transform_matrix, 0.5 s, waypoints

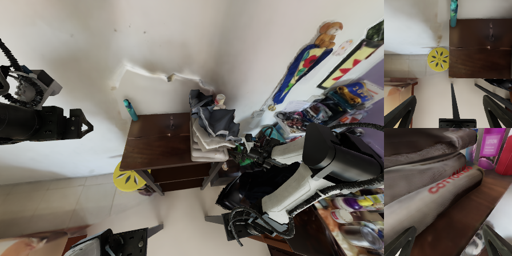R 325 -284 29, 64 71 -28, 73 -68 -7, 94. L 277 292 317, 51 1 -86, 1 -100 -1, 94. Camera 53 12 575, 60 -14 -79, -14 -99 6
right matrix: 0.235 0.729 0.642 0.325 0.160 -0.681 0.715 -0.284 0.959 -0.065 -0.277 0.029; gripper: 0.094
left matrix: 0.859 0.010 0.511 0.277 0.003 -1.000 0.015 0.292 0.511 -0.011 -0.859 0.317; gripper: 0.094

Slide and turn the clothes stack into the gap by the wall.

right matrix: 0.196 0.738 0.646 0.326 0.168 -0.675 0.719 -0.262 0.966 -0.033 -0.256 0.044
